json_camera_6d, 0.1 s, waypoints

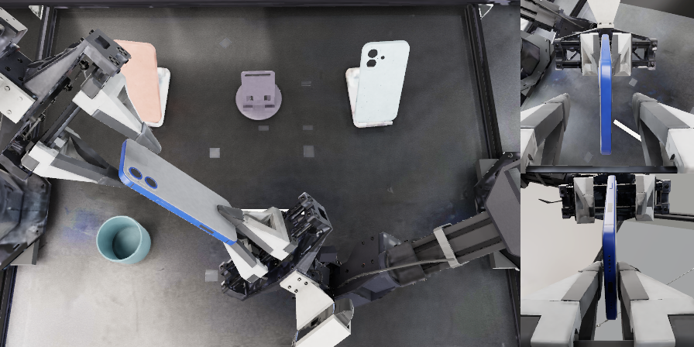R -43 49 524, -70 -51 -50, 70 -64 -32, 9. L -123 -12 458, 71 60 36, -70 63 34, 45. Camera 805, -1 -28 -96
{"right": {"position": [-0.043, 0.049, 0.524], "rotation": [0.159, 0.576, -0.802, 0.698, -0.640, -0.321], "gripper": 0.009}, "left": {"position": [-0.123, -0.012, 0.458], "rotation": [0.023, 0.490, -0.871, -0.700, 0.630, 0.337], "gripper": 0.045}}

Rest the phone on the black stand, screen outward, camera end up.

{"right": {"position": [-0.043, 0.050, 0.524], "rotation": [0.154, 0.578, -0.801, 0.693, -0.641, -0.330], "gripper": 0.000}, "left": {"position": [-0.125, -0.011, 0.461], "rotation": [0.042, 0.476, -0.878, -0.696, 0.644, 0.316], "gripper": 0.045}}
